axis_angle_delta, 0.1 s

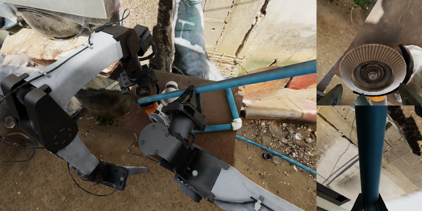R 285 22 269, 99 -12 -7, 13 65 75, 20. L 341 224 122, -3 0 -100, 57 -82 -2, 87. Camera 94 23 615, 35 21 -91, 25 -96 -13

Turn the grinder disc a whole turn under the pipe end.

right position: 0.0 0.0 0.0; gripper: 0.0
left position: 0.5 0.2 0.5; rotation: 0.00 -0.07 1.00 26.0; gripper: 8.6
